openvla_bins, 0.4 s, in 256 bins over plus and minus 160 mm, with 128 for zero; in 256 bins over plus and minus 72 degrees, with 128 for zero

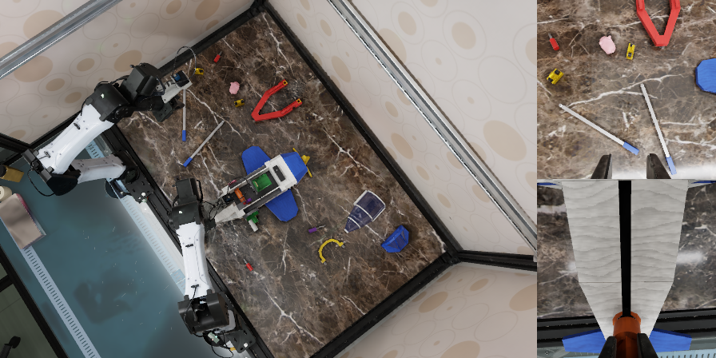R -206 124 1213, 0 15 99, 51 85 -13, 15. L -268 -228 1131, 45 -14 88, 52 85 -13, 24. Camera 1346, 0 -15 -99

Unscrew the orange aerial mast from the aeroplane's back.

128 128 127 129 117 54 26 128 128 128 128 128 128 65
